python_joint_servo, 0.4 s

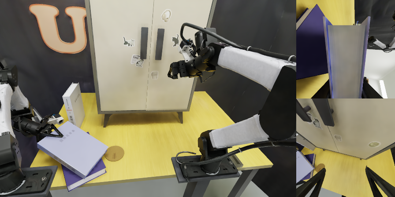R joints 5 54 52 -35 -8 -5, 302 -259 426, 78 21 -59, 26 -97 -1, 91. L joints 22 154 82 -80 50 73, 258 276 118, -26 -92 -31, -15 -28 95, 35. Camera -321 -18 683, 84 -15 -52, -14 -99 7
right.servo_j([0.089, 0.945, 0.906, -0.607, -0.132, -0.094])
right.gripper.move(0.091)
left.servo_j([0.378, 2.688, 1.428, -1.398, 0.867, 1.266])
left.gripper.move(0.035)

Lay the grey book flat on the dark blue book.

right.gripper.move(0.092)
left.servo_j([0.376, 2.692, 1.428, -1.399, 0.892, 1.264])
left.gripper.move(0.000)
